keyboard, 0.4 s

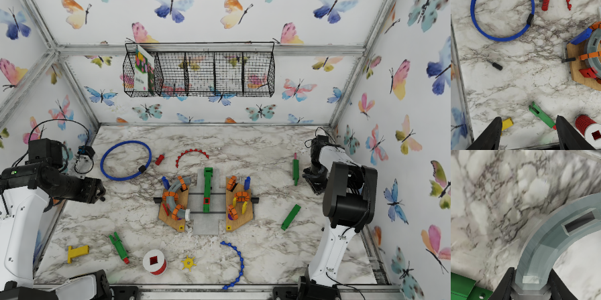R 352 847 492, 20 98 2, 28 -4 -96, 36. L -394 649 372, 7 91 42, 98 0 -18, 60. Camera 883, 0 78 63, 100 0 0

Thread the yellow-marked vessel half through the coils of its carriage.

R> a23 r2 s16 q15 x36
